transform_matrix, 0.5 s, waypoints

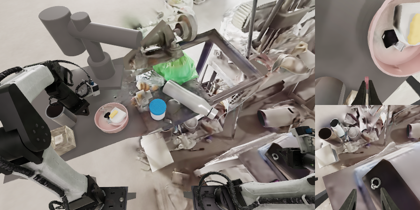R 156 -512 33, 53 0 -85, 1 -100 0, 36. L 324 319 78, -2 -15 -99, -59 -80 13, 4. Camera 22 1 623, 53 0 -85, -1 -100 -1
right matrix: 0.846 0.012 0.533 0.156 0.012 -1.000 0.004 -0.512 0.533 0.003 -0.846 0.033; gripper: 0.036
left matrix: 0.806 -0.591 -0.021 0.324 -0.587 -0.796 -0.147 0.319 0.070 0.131 -0.989 0.078; gripper: 0.004

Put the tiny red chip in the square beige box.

right matrix: 0.846 0.012 0.533 0.156 0.011 -1.000 0.004 -0.512 0.533 0.002 -0.846 0.033
left matrix: 0.672 -0.739 0.052 0.217 -0.735 -0.674 -0.072 0.398 0.088 0.010 -0.996 0.122; gripper: 0.000
